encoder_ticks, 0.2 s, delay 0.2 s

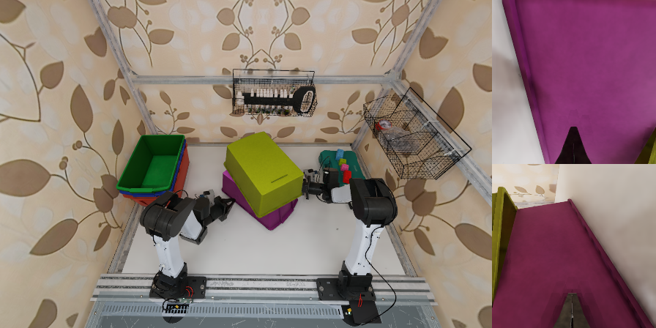R joints 0 118 53 27 -63 57, 419 -151 64, 35 90 -27, -13 -23 -96, 0. L joints -18 106 17 72 24 -83, 335 120 62, 70 -66 -27, 21 -18 96, 0. Camera -146 47 888, 65 2 -76, 1 -100 -1
2049,3391,2650,2360,1332,2699,0,1838,3259,2246,2871,2321,1100,0

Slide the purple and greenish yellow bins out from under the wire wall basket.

2049,3391,2650,2360,1332,2699,0,1839,3267,2241,2882,2304,1100,0
